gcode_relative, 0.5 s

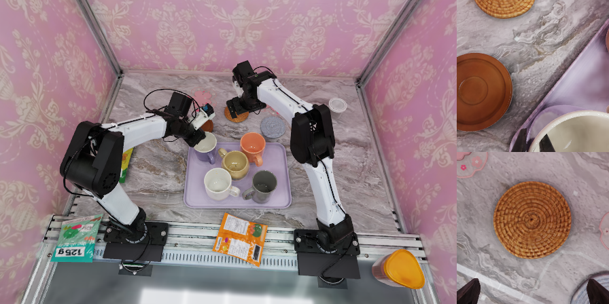R 472 -28 81, 33 15 -93, 43 -90 1, 93. L 347 126 77, 36 -41 -84, -74 -67 1, 12. Camera -151 -1 841, 49 3 -87, 5 -100 0

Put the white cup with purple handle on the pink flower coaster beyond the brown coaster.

T1 G91 G1 X-0.4 Y0.7 Z0.0 A-0.1 B0.1 C0.1 S93.7
T2 G91 G1 X-0.6 Y0.2 Z11.3 A0.6 B0.5 C0.0 S0.0
